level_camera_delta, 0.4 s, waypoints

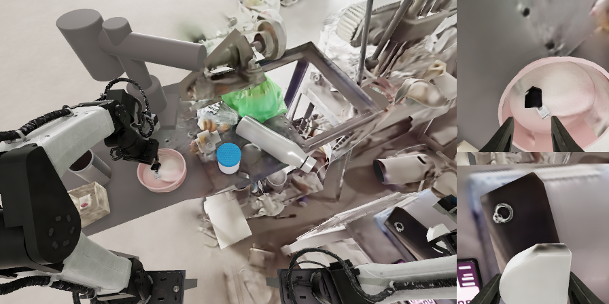R 589 612 90, -3 98 22, 94 -4 33, 67. L -251 547 315, 5 99 15, 98 -2 -21, 39. Camera 623, -1 85 53, 100 1 0

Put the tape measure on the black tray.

R497507500501500503489 L500500500500500500501
